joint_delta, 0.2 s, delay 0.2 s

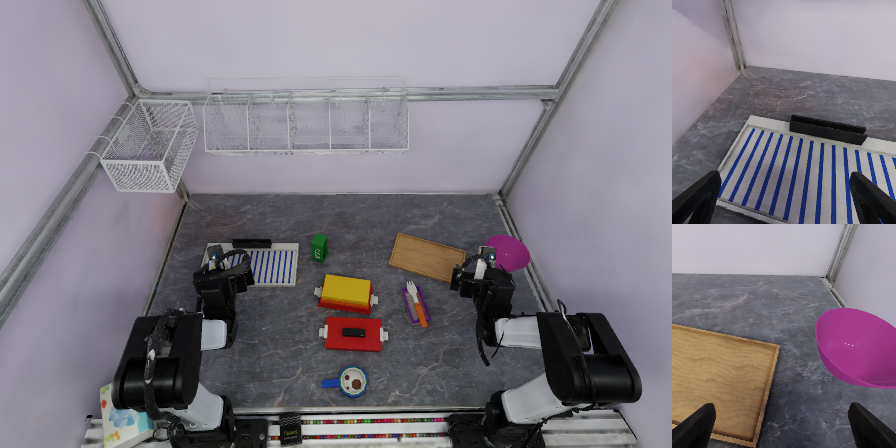R joints -1 88 20 44 10 -1, 378 -346 85, 89 -21 -39, -19 -98 10, 95. L joints 2 90 22 50 -11 -2, 392 346 108, 93 21 -30, 22 -98 -1, 95. Camera -118 63 894, 64 -2 -77, -2 -100 1

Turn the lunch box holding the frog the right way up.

R545391549247472442500
